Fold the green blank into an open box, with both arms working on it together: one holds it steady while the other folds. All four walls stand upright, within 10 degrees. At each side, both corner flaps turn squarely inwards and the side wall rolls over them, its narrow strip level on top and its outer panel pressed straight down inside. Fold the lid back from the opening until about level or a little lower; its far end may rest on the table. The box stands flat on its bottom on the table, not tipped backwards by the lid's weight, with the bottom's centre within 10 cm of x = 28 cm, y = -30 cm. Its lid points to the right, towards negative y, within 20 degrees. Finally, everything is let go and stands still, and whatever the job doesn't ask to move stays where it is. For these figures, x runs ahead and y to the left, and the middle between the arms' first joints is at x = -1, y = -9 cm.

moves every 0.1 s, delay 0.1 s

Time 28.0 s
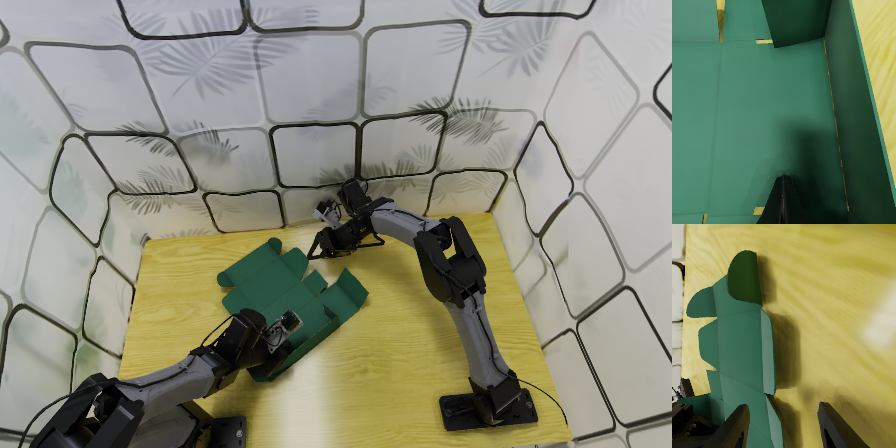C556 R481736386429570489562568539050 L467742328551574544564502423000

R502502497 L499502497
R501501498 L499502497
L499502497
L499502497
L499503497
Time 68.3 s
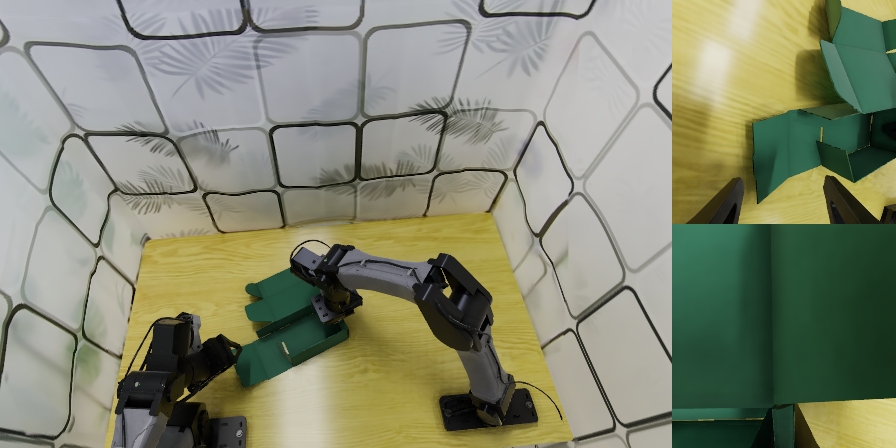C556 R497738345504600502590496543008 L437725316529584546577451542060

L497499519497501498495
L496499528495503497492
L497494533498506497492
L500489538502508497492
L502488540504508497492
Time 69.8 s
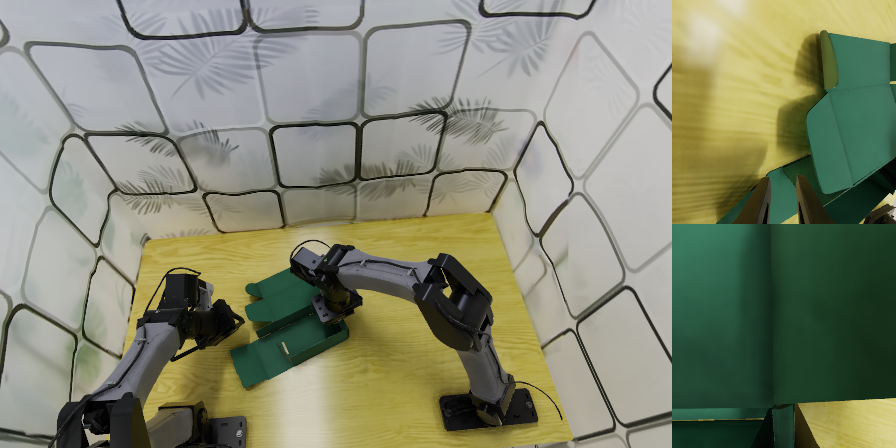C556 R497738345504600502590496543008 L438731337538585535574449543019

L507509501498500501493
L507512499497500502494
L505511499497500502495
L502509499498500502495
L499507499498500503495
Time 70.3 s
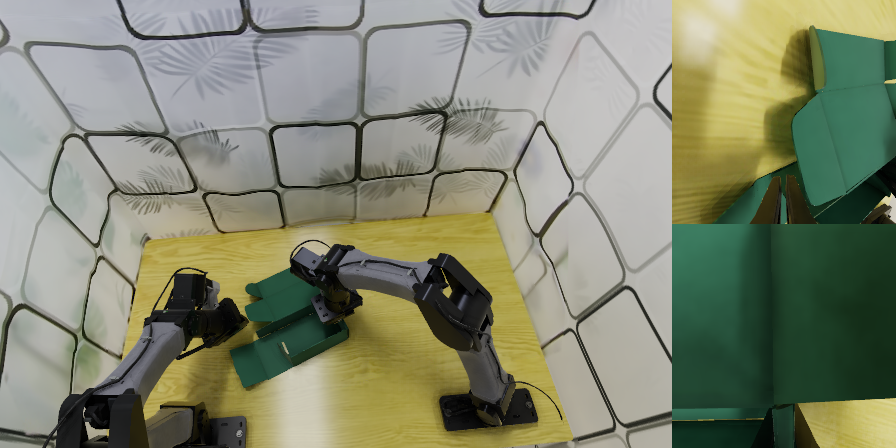C556 R497738345504600502590496543008 L442732338540585536574447543004

L499507499498500503500
L499506498497500503500
L499506498497500503500
L499505498498500503506
L499503499
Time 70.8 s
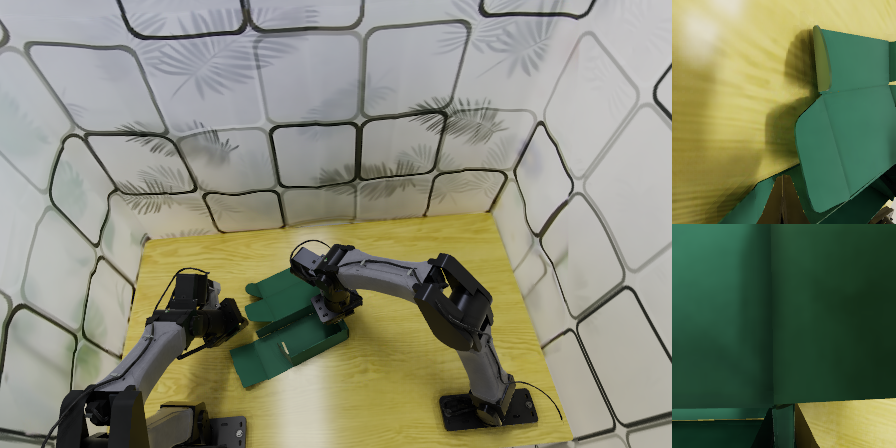C556 R497738345504600502590496543008 L442734338538586535574449543000

hold
hold
hold
hold
hold
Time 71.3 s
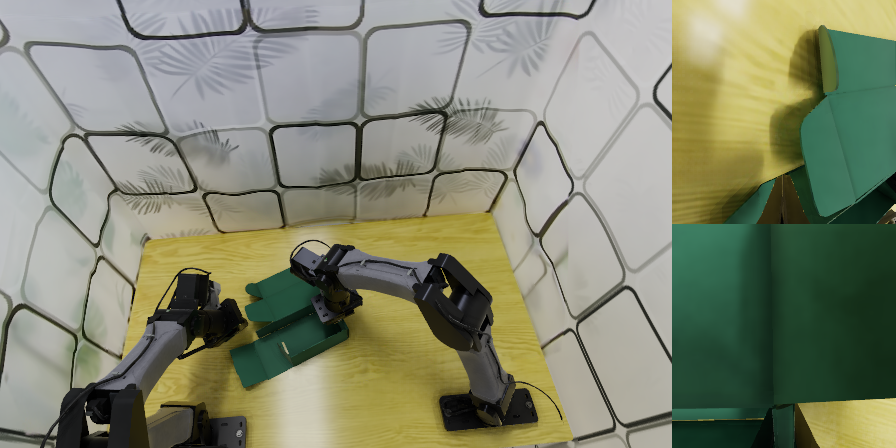C556 R497738345504600502590496543008 L441734338537586534575450544000

L506501500
L512503501
L516503501
L515502502
L513502499
L512501497
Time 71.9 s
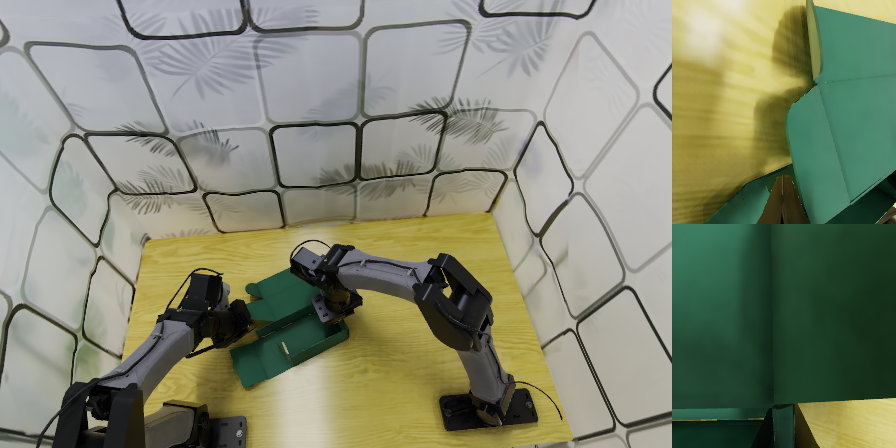C556 R497738345504600502590496543008 L447735338538587532576451542000

L511500492501497499500
L510497490502497499500
L509495490503497499500
L507495492503497499500
L507497493503497499500
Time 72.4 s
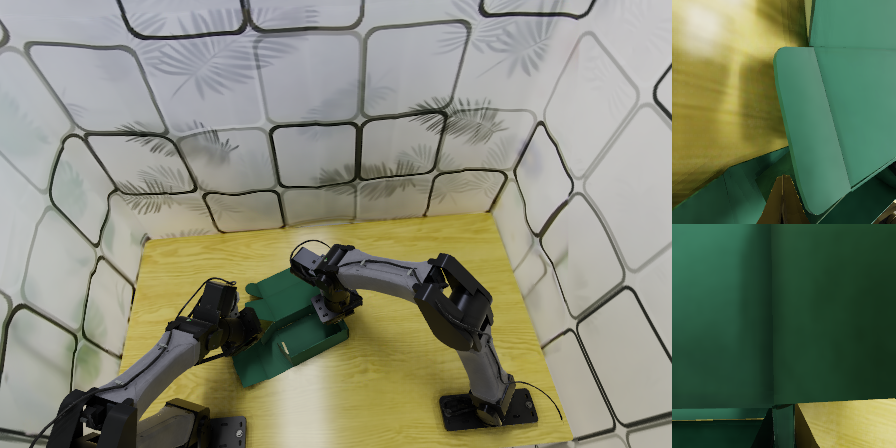C556 R497738345504600502590496543008 L453736332538587531576451543000

L507497494502497500500
L509497496502498500500
L510496498503498499500
L510496500503497499500
L510496502503497499500
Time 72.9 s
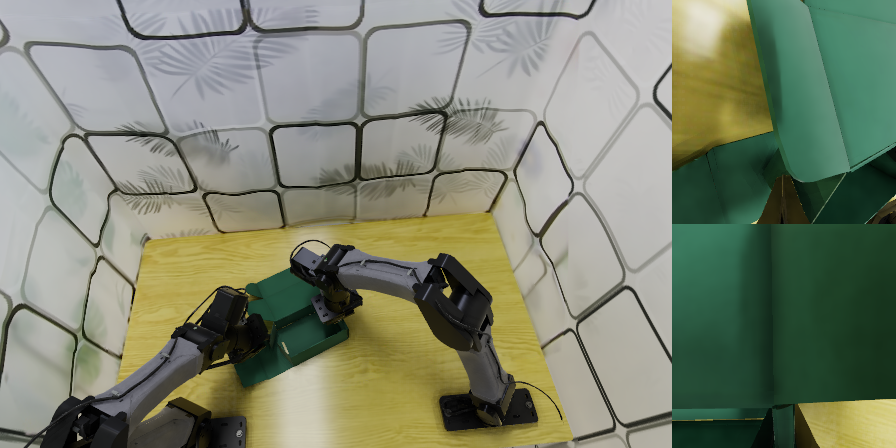C556 R497738345504600502590496543008 L457736329538588530576452543000

L509496505503497499500
L509496507504497499500
L506496507504498499500
L504496507503498499500
L502496507503498499500
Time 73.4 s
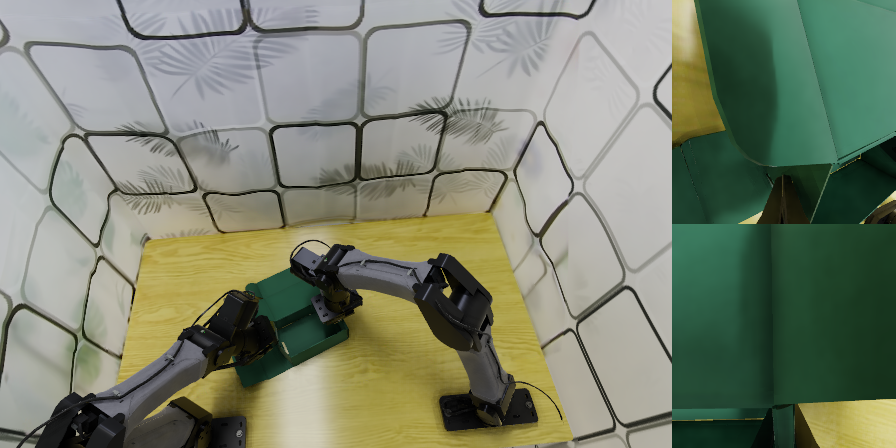C556 R497738345504600502590496543008 L460736329537587531576452544000

L501497506503498499500
L497496503503499499500
L492496498
L489495492
L487496485
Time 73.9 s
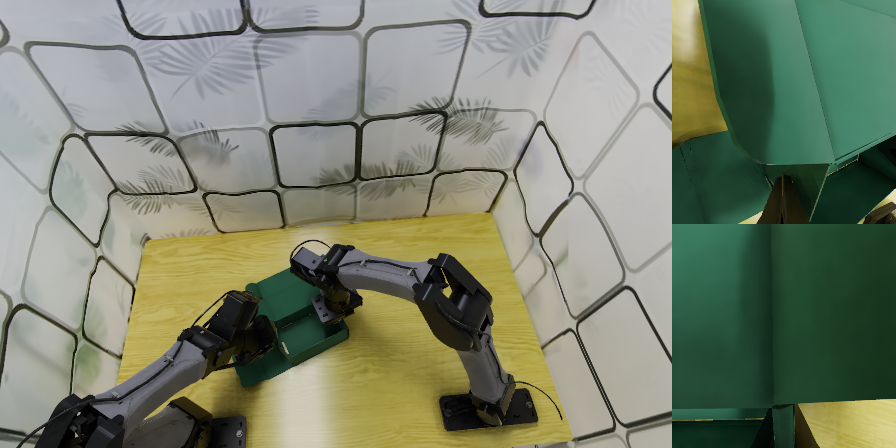C556 R497738345504600502590496543008 L460735329538586533575450544000

L489499479
L492503475498501502500
L498506474497500503500
L502507475496499503500
L505507480496498503500
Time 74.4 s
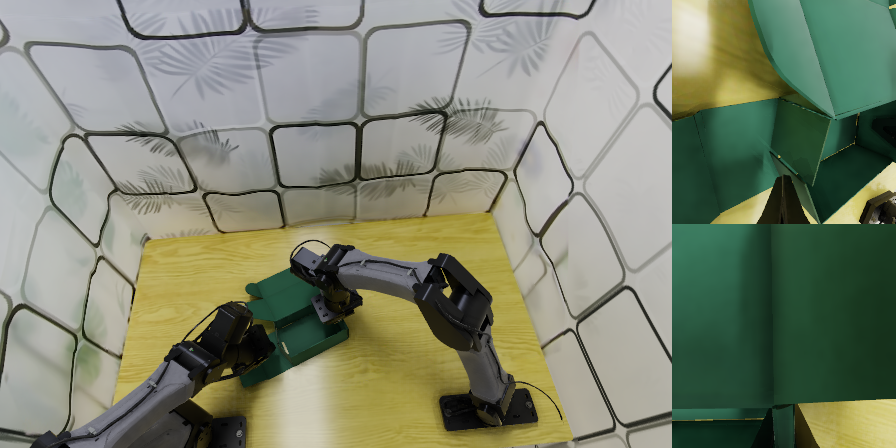C556 R497738345504600502590496543008 L460733322540585535575448540000

L505507487497496502500
L505506495498496502500
L505505502499495502500
L507502508500496501500
L510499512501497500500
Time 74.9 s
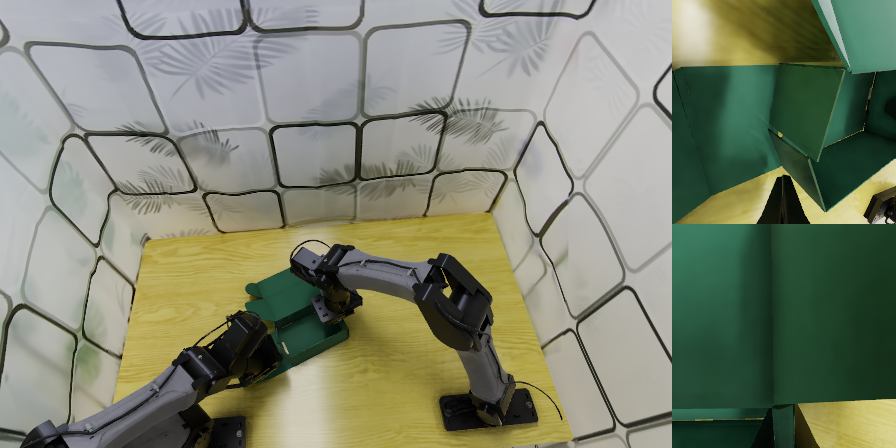C556 R497738345504600502590496543008 L463736318537587531576452543000

L510494512503498498500
L510489512504498497500
L509486512505499496500
L508486511505499497500
L501483510505499497500
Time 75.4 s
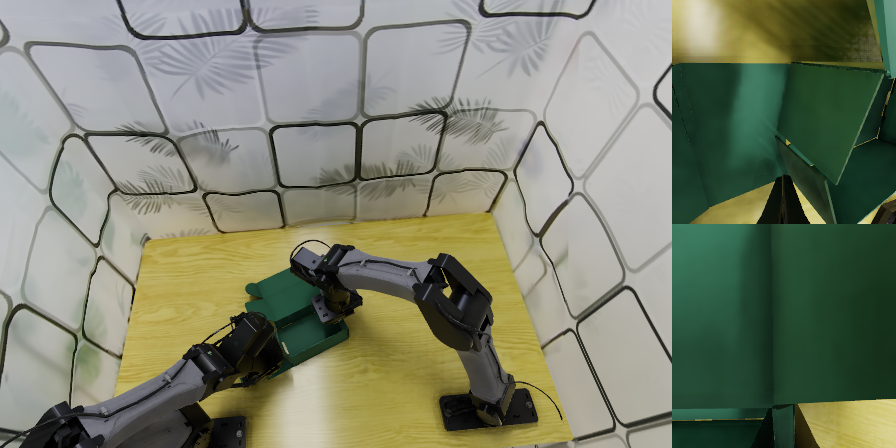C556 R497738345504600502590496543008 L464738318536589530577454545000

L494479509504499497500
L486475508504499498500
L478474503
L475473499499503501500
L474473495497505502500
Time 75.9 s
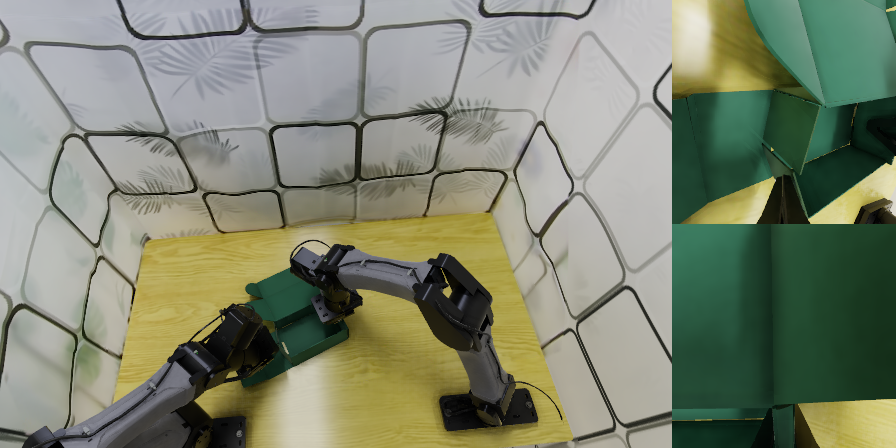C556 R497738345504600502590496543008 L459729324536585539572448546000

L471481488495508499540
L469491481493511496540
L467498475491514494540
L472499471491517491521
L477497471493520489512
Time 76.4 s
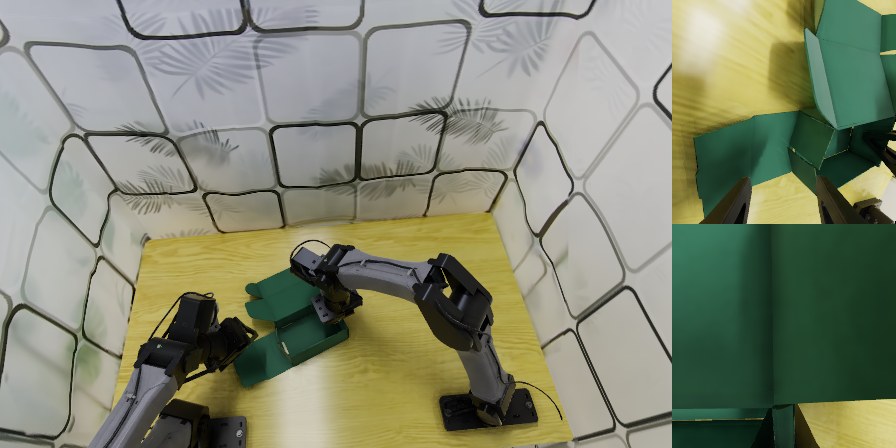C556 R497738345504600502590496543008 L442725323537586535570449550059

L482497471494521487500
L494496475496519488500
L500497478498518487500
L502499481500517487500
L499499485500512488500
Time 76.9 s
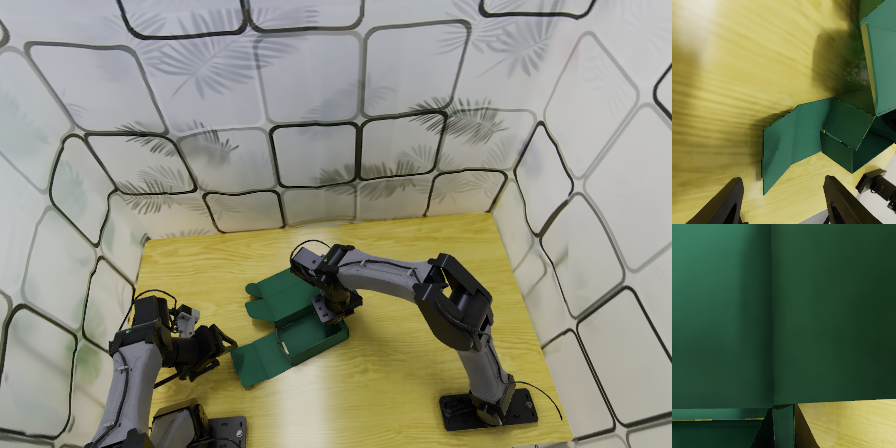C556 R497738345504600502590496543008 L433729318548585524572447545060

L502501487499511489500
L507499489500509490500
L508498491501507490500
L508498492500505490500
L508500492499503490500
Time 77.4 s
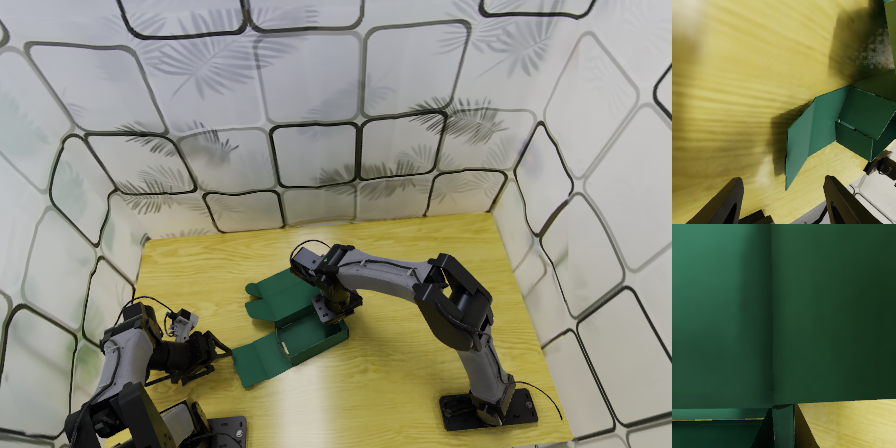C556 R497738345504600502590496543008 L431733315553583517573444540060

L508501492499503491500
L507501493499502491500
L508500494500501492500
L508498494500500492500
L509496494500500493500
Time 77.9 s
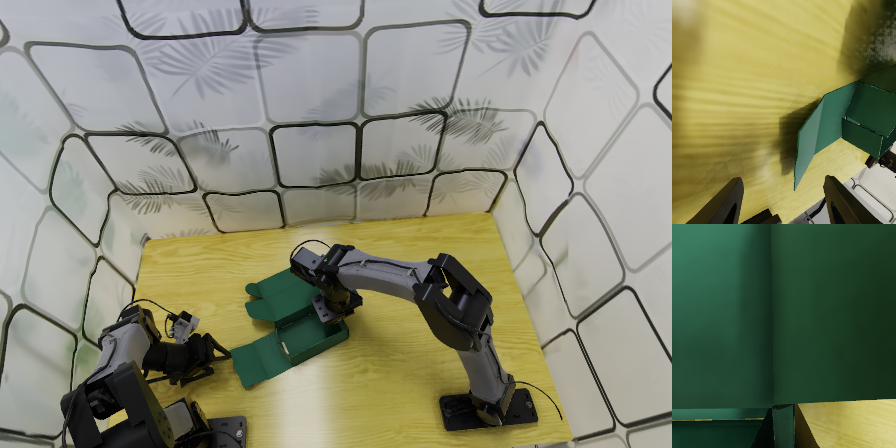C556 R497738345504600502590496543008 L430735315556582515573443538060

L510496494499500492500
L511496493499500492500
L510495493499500492500
L509496493499499493500
L508496493498499495500
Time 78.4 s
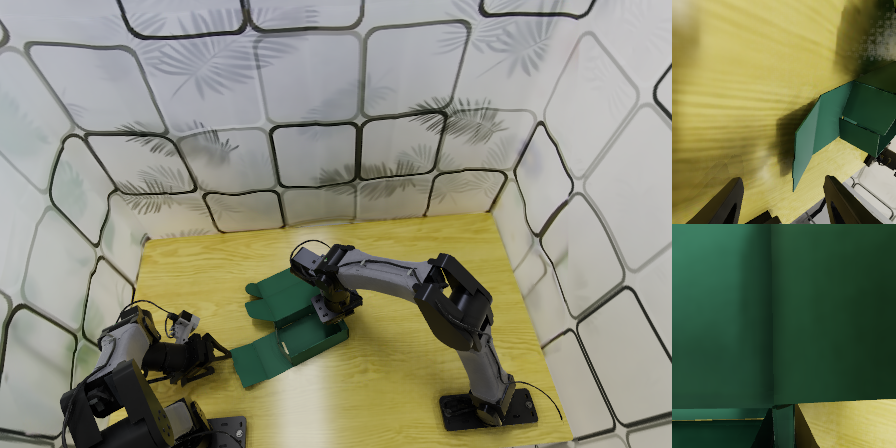C556 R497738345504600502590496543008 L431734315558580517571440537060

L507497493497500496500
L505497495497500497500
L503498496
L502499497
hold
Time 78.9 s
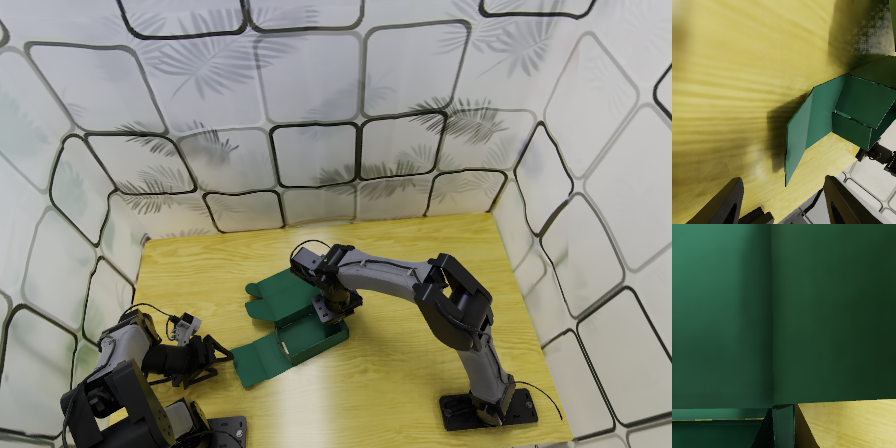C556 R497738345504600502590496543008 L433733314561578515569438538060

hold
hold
hold
L502503502500500501495
L505506503500500501495
L507508504500499501492
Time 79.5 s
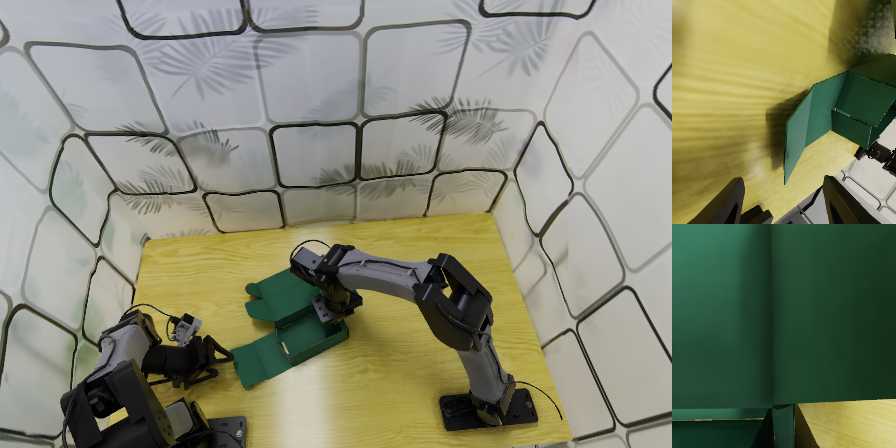C556 R497738345504600502590496543008 L433733313562577514569438539058

L506510508502499501494
L505510513504498502500
L504509515505498502500
L505509516505498502495
L505508517505497502495
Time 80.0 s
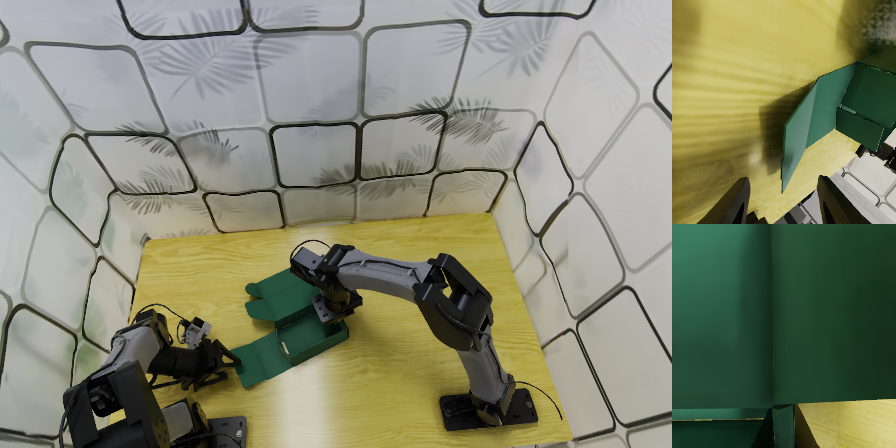C556 R497738345504600502590496543008 L438737312563577511569439539049

L507506518505497502492
L508505519505497502492
L505502519505497502492
L504501519506497502492
L504501519506497502493
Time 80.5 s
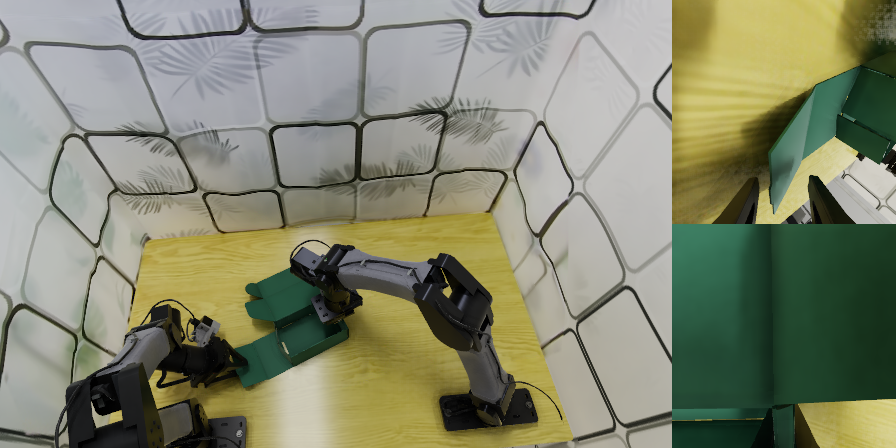C556 R497738345504600502590496543008 L441739314562578509569440541035

L505501518507497502500
L505501518507497501492
L505500518507497501495
L505500519507498501492
L503499517507498501492
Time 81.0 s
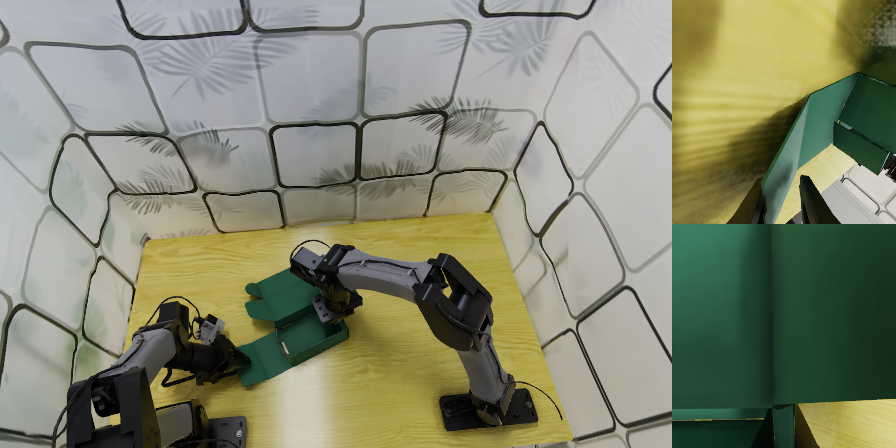C556 R497738345504600502590496543008 L444740315562578509569441541024

L501499516507498501492
L500498515507498501493
L500498514507498501495
L500498514507499501500
L499498514507499501500
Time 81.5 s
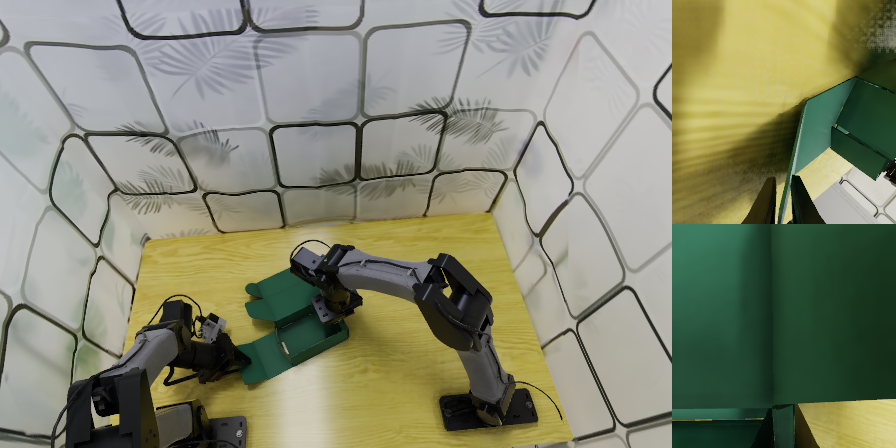C556 R497738345504600502590496543008 L444740316561578511569441542013

L499498512506499501500
L499499509505500500500
L500499506503500500500
L500500503
hold
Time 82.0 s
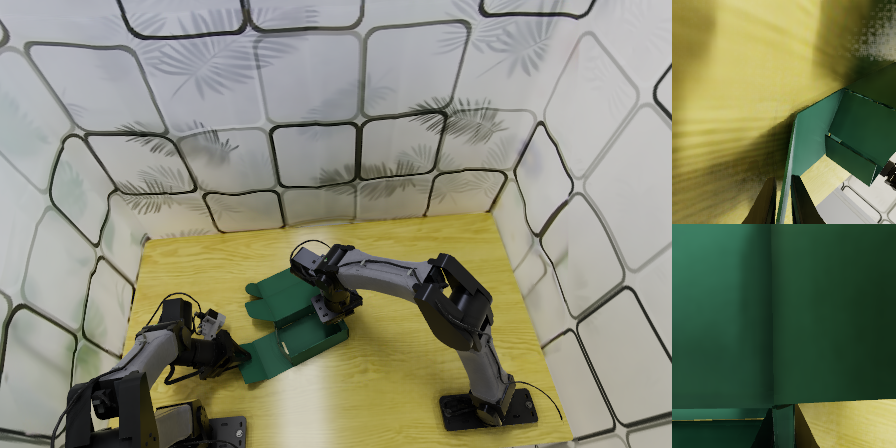C556 R497738345504600502590496543008 L444739319561578515569439539013

hold
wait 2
L501501500
L501501500
L502496500501498504500
L503490501502495509500
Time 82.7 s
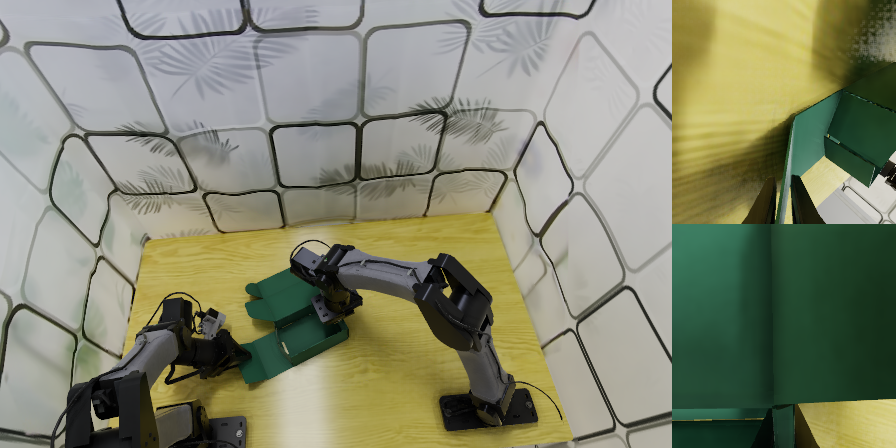C556 R497738345504600502590496543008 L445739319561578514569439539013

L502486502504493513500
L499488502503490515500
L496492500500488515500
L495494500499487515500
L495493501499488515500
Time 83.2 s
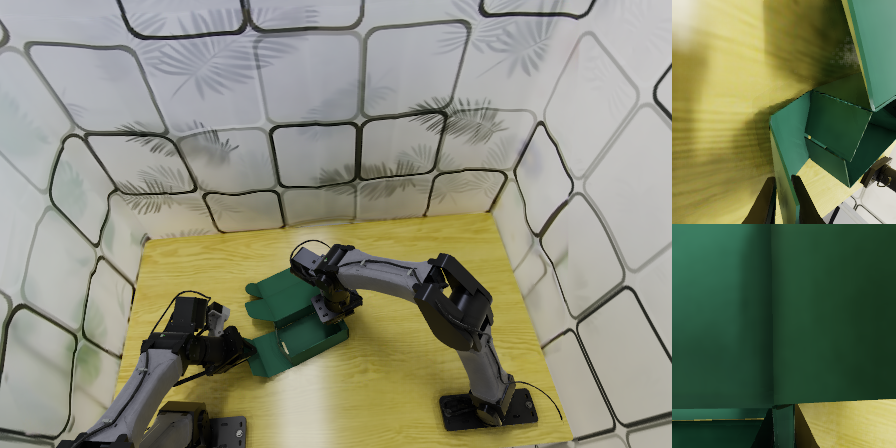C556 R497738345504600502590496543008 L448733320549584524575445536013

L495492503500488514500
L495489507502488514500
L494487511504488515500
L495485513506489515500
L495485514507489514500
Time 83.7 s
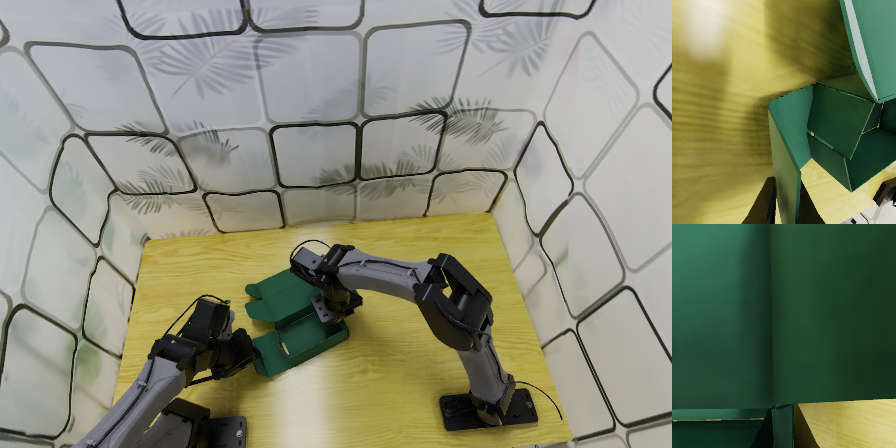C556 R497738345504600502590496544008 L451732318536590524580457541013

L496484514508489513500
L497484515508489513500
L499483516509489513500
L499484517509490514500
L500485517509490514500
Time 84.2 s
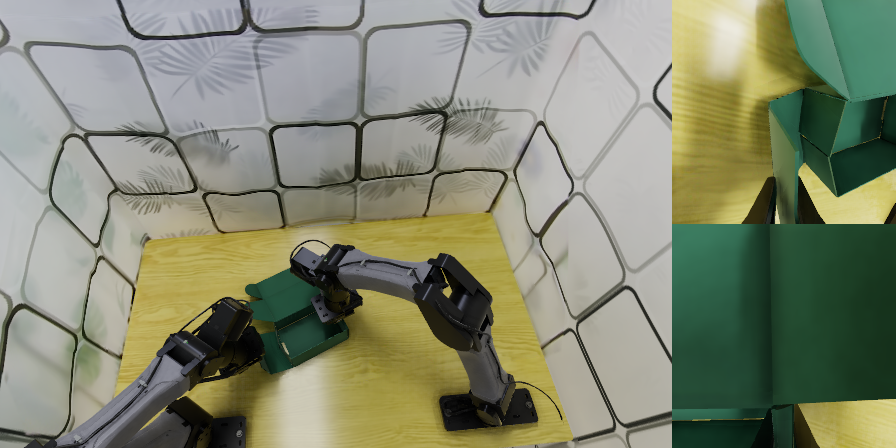C556 R497738345504600502590496544008 L454728320523593530584466542013

L500485517510490514500
L501485517510490512500
L502485518511491511500
L503486518511492509500
L505485519512493509500
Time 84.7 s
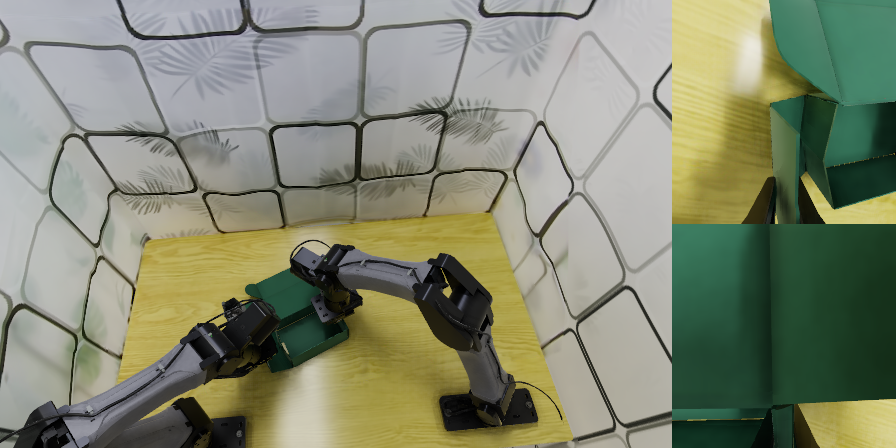C556 R497738345504600502590496544008 L455727320505594532587480546013

L507484520512493509500
L509484521513494509500
L511484522513494508500
L512484522514494508500
L512485522514494509500
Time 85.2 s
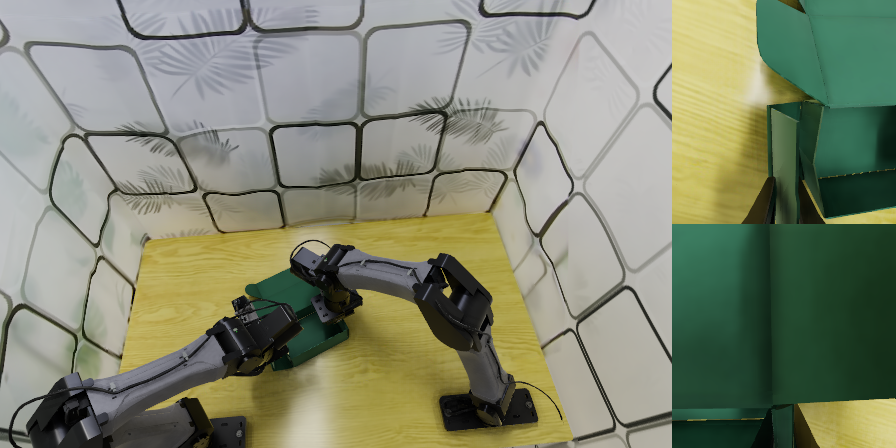C556 R497738345504600502590496544008 L458727322492593536588490547013

L513485523515495510500
L515485524516496509500
L517486525517496509500
L515483524517497503500
L513480522516497497500
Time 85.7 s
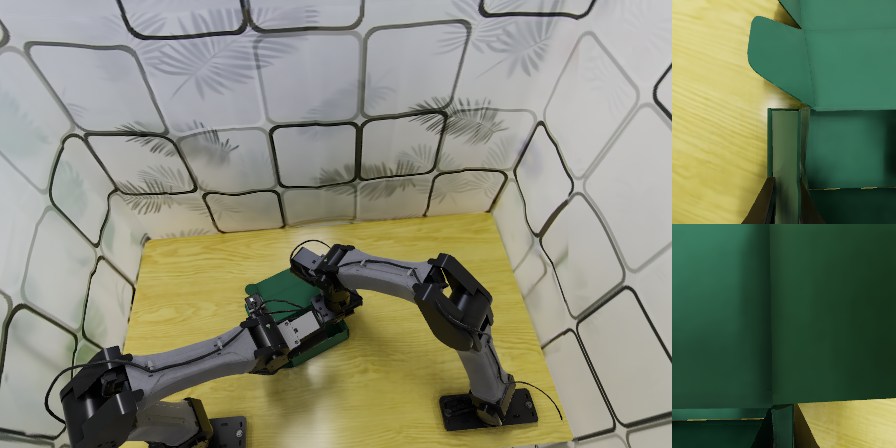C556 R497738345504600502590496544008 L460726323476589539588502548013

L509468520516497491500
L507455519517498489500
L501448516517498489508
L493448512515498492508
L479467505511497497515
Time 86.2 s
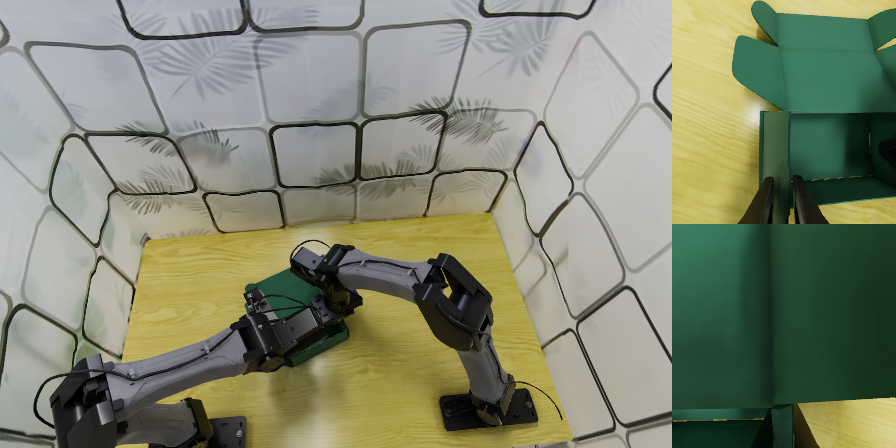C556 R497738345504600501590496543008 L464715326490587548586484548020

L468484499509497502511
L467501498507497504515
L467515498506497507510
L480518505506497507511
L493514511507497505507
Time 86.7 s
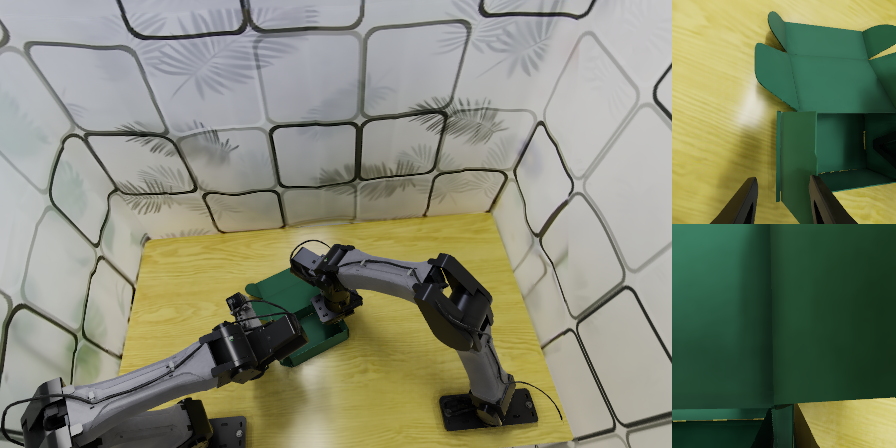C556 R497738345504600501590496543008 L457717321490587549586483548043

L508507519508497503500
L516504523508497503500
L519505524509497502500
L520504524510497500500
L519504523510497500500
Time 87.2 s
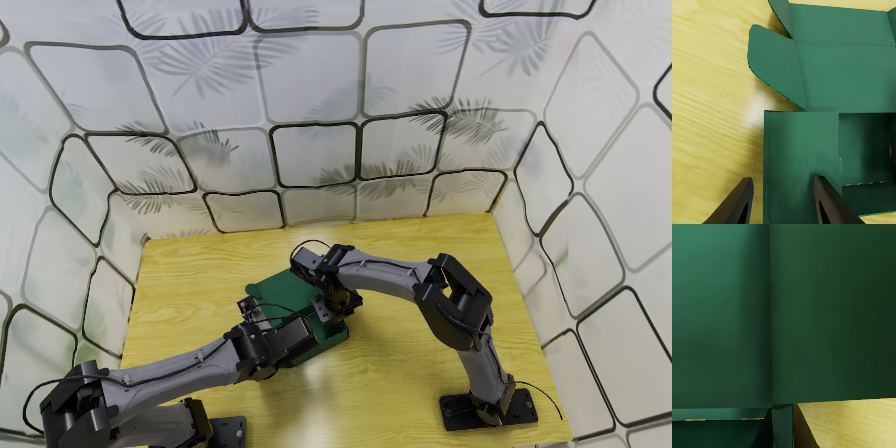C556 R497738345504600501590496543008 L461725324486587547586488549046

L516506522509498502500
L510508519508498505500
L508509518507498505500
L508515518506498505495
L512516519507498502495
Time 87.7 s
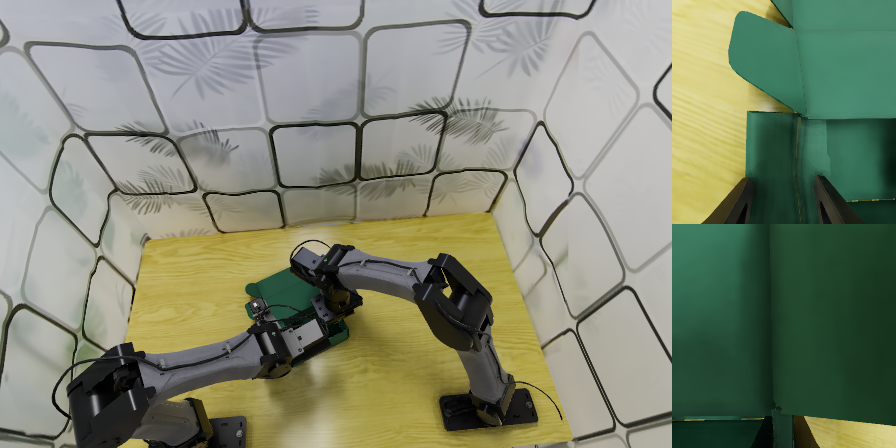C556 R497738345504600501590496543008 L462730324478587545588497548046

L513516518507498500495
L512520518507498499492
L510523518507498500492
L510523517506498499492
L509526516506497500492
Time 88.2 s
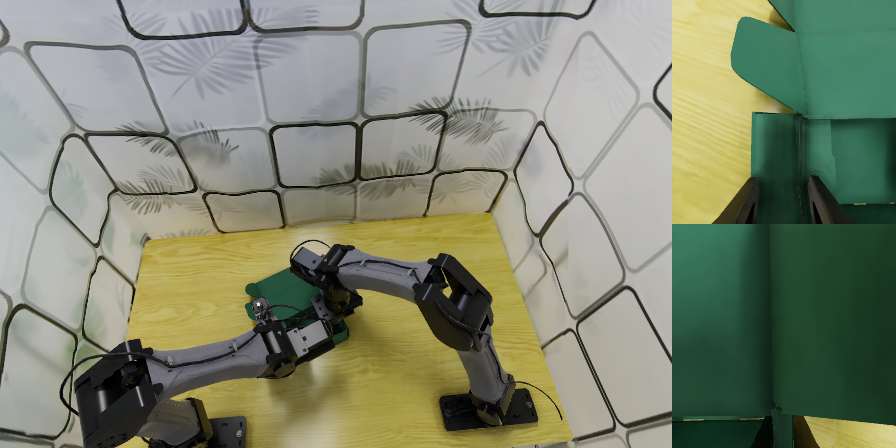C556 R497738345504600501590496543008 L461730324475586544588501548036

L508525515506498499492
L507526513506498497492
L506527513505497498492
L507525513506498497492
L509523513505498495492
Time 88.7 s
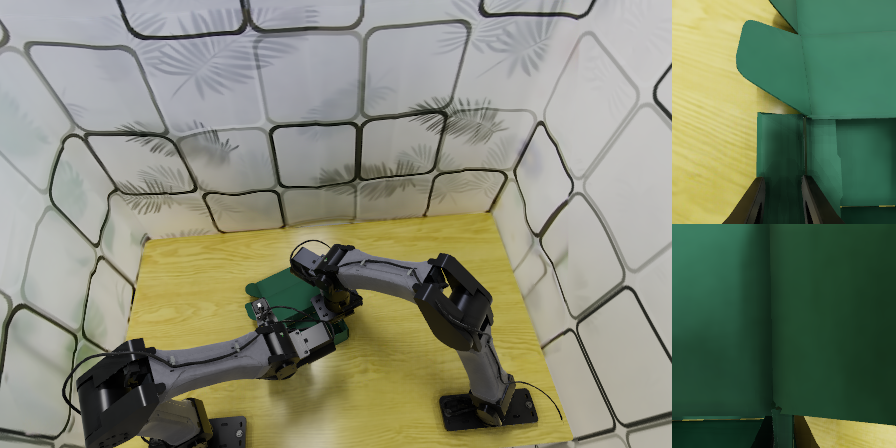C556 R497738345504600501590496543008 L460729324473585545588503548027

L507525513505497497492
L508523512505498496492
L511520513505498494495
L509522512505498496492
L510521512505498495492
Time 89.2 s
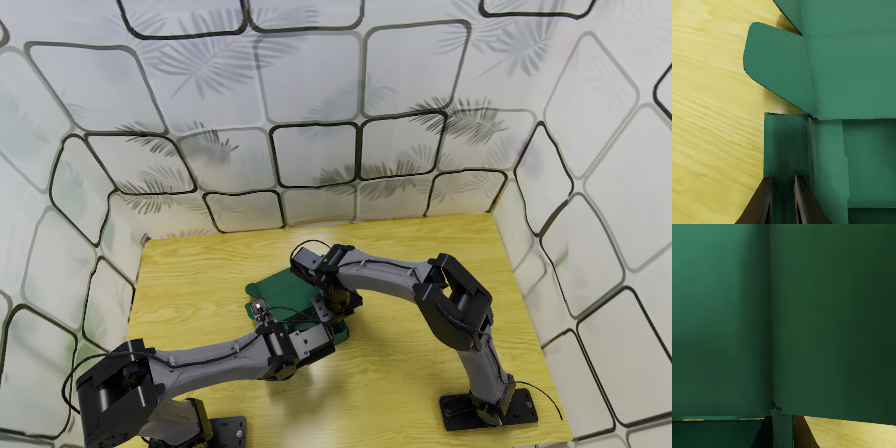C556 R497738345504600501590496543008 L460729324471584545588504548018

L511519512505498494495
L511520512505498495494
L511519511505498494495
L513517512505498493495
L512517512505497493495
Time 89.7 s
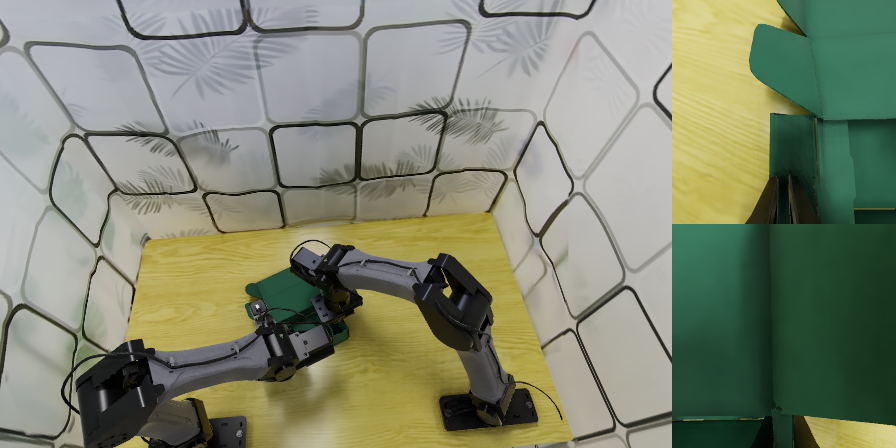C556 R497738345504600501590496543008 L459729323470584545588506548008

L513516511505498493495
L515514511505498492495
L516514512506497491500
L516514512506498491500
L520512512506498490500
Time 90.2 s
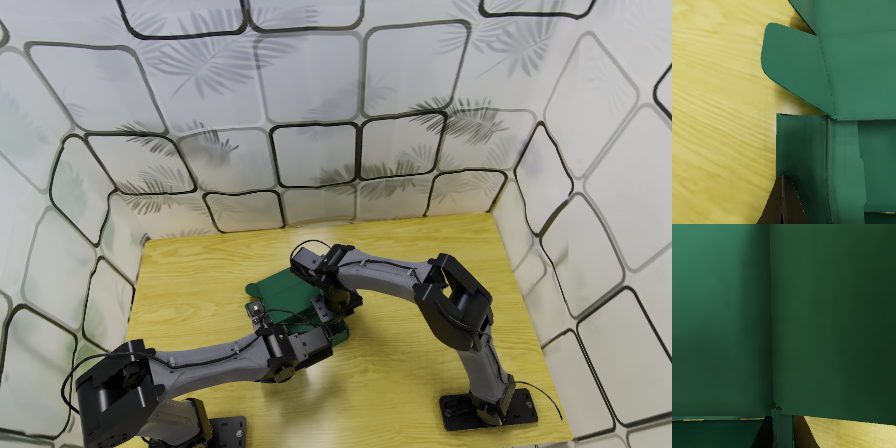C556 R497738345504600501590496543008 L456730322467584544587509548000

L521510514506498490500
L523509515506498489500
L524508515507498488500
L526507515507499488500
L526507515507499488500
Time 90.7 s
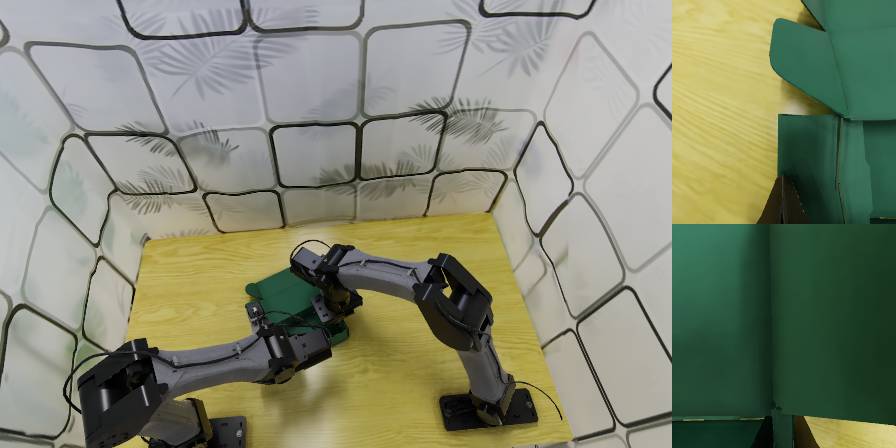C556 R497738345504600501590496543008 L455731321465583543587511548000

L526507516507498487500
L526506516508498487500
L527505516508498487500
L527505516508499487500
L527505516508498486500
L527505516507498486500
L527505516507499486500
L527504516508499487500
L528504516508499487500
L528504516508499486500
L527504516508499486500
L521497511506499489500
L515490506505499492500
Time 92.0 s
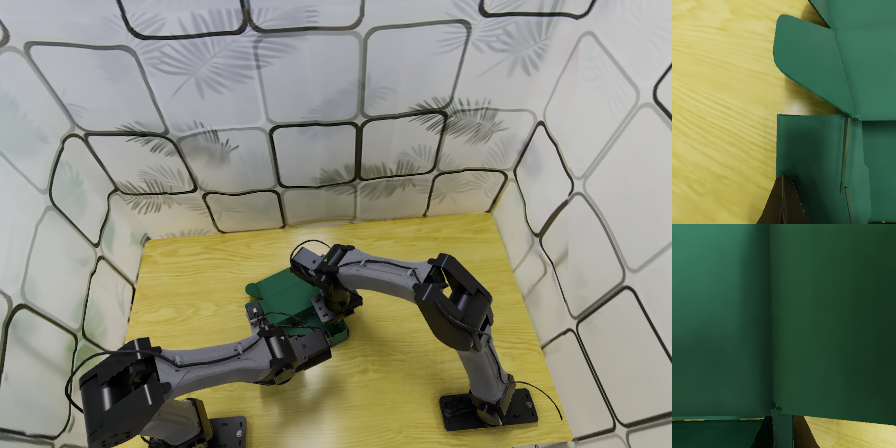C556 R497738345504600501590496543008 L455732321464583543587512548000

L509483501503499494500
L503477496502500497500
L499467495501500498500
L488458495502500503500
L481463497503499498540
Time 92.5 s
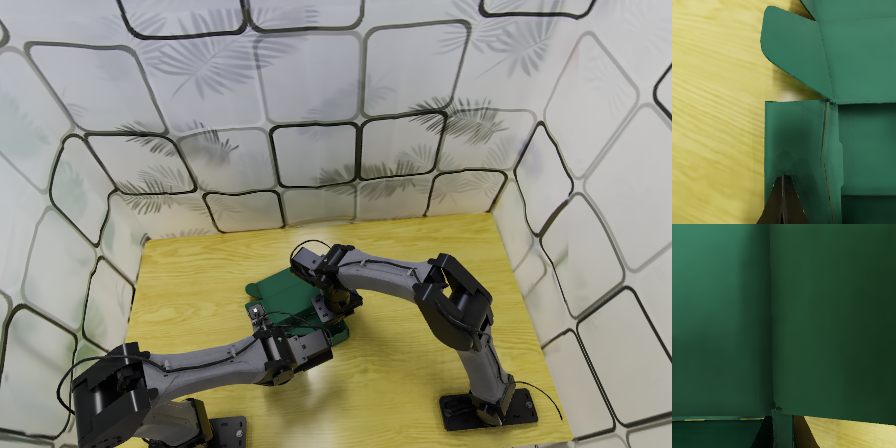C556 R497738345504600501590496543008 L458728320471586542588506548000

L479471498504499491540
L478479499505499486534
L477486500505499485511
L480491501505500484505
L486491504506501481500
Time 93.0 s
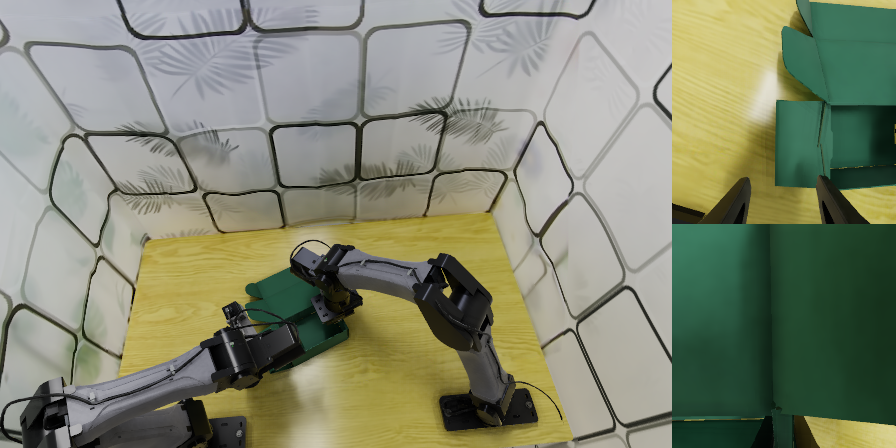C556 R497738345504600501590496543008 L453718317491589544585484550050

L492493505505501487500
L497495506505501494500
L500497507504502500500
L498499507504501502500
L497499507504500503500
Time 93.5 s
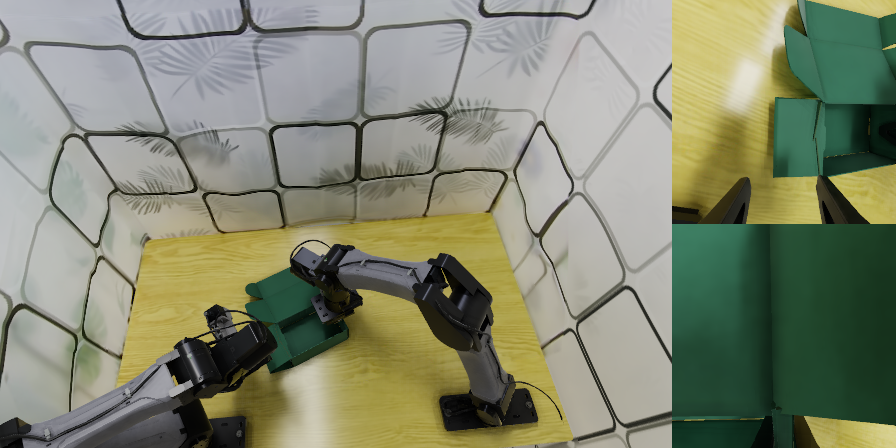C556 R497738345504600501590496543008 L452716316505589546583471548050

L496499508504499503500
L496499507504499502500
L495498507504499502500
L496498506504499502500
L497497504503499501500
